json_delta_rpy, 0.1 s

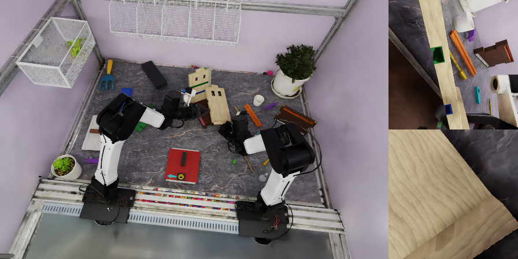R 372 -137 13, 68 37 -63, -19 -74 -65, 0. L 409 -45 75, 35 -89 -31, -31 -42 86, 40. Camera -160 -30 888, 50 3 -87, 10 -100 2

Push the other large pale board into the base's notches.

{"left": {"position": {"x": -1.3, "y": -1.0, "z": 0.7}, "rotation": {"roll": 0.5, "pitch": 1.1, "yaw": -0.2}, "grip": 0.45}}
